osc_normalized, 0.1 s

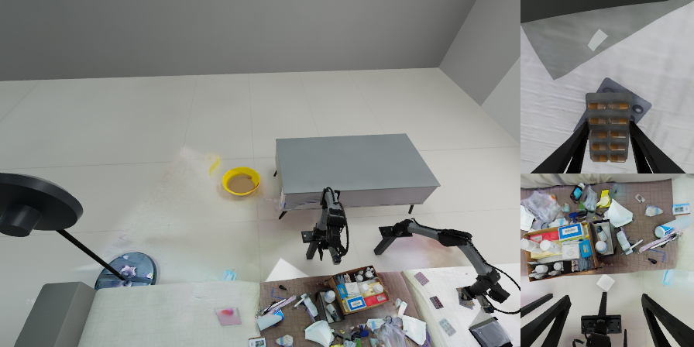R 273 -323 310, 47 0 -88, -2 -100 -1, 93. L 448 517 17, 16 2 -99, 11 -99 0, 54. Camera 758 -725 1601, -65 4 -76, 6 100 0

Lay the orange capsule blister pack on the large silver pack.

[0.000, 0.000, 0.000, 0.000, 0.000, 0.000, -1.00, 0.002, 0.001, 0.003, -0.001, 0.004, -0.003, -0.04]
